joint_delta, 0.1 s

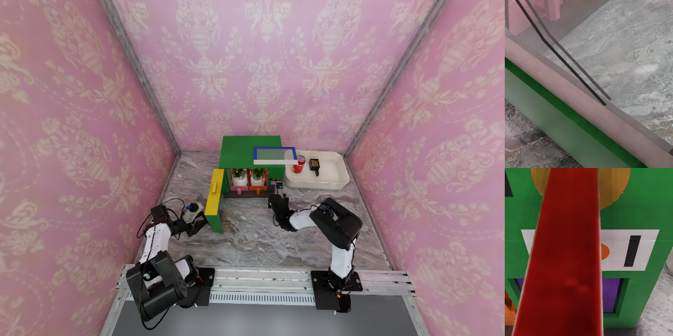R joints 43 111 43 38 37 20, 393 -78 61, 91 3 -41, 3 -100 0, 35. L joints 32 63 28 -42 59 73, 224 276 109, 55 -67 -50, -76 -65 4, 47. Camera -100 40 889, 63 2 -78, 2 -100 0

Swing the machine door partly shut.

R541442452478536531501 L493494494541489471495
